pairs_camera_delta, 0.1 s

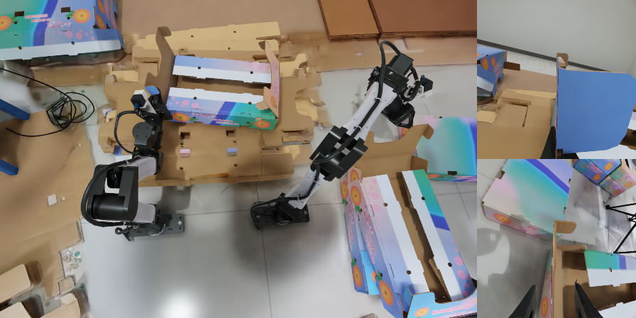R 530 -118 858, 73 47 50, 15 61 -78, 36. L -275 -224 907, 3 -98 22, 97 -2 -23, 3. Camera 1017, 3 -36 -93

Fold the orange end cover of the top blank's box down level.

R: position x=+0 y=+0 z=+0 rotation rx=+0.0 ry=+0.0 rz=-0.1 grip=-1 | L: position x=+0 y=+0 z=+0 rotation rx=+0.1 ry=+0.0 rz=-0.1 grip=-3
